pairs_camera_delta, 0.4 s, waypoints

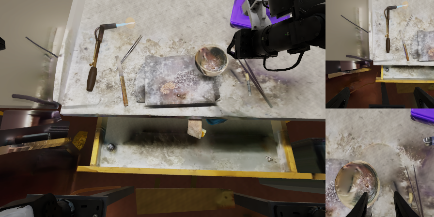R 209 -165 492, -20 -14 97, 98 -7 19, 41. L -291 -95 257, 3 -11 99, 100 0 -3, 95. Camera 514, -2 -36 -93

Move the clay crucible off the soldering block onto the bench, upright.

R: position x=-10 y=-8 z=+7 rotation rx=+0.9 ry=+0.0 rz=+0.3 grip=-1
